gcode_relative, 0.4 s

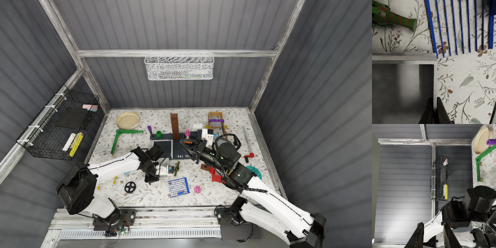R 212 -45 358, 52 85 1, 0 1 -100, 24. L 178 106 47, -7 -19 -98, -100 -3 8, 3. Camera -119 -55 894, 63 0 -78, -1 -100 -1

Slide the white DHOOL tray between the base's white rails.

T2 G91 G1 X0.4 Y0.0 Z0.1 A-0.1 B0.0 C0.4 S0.0
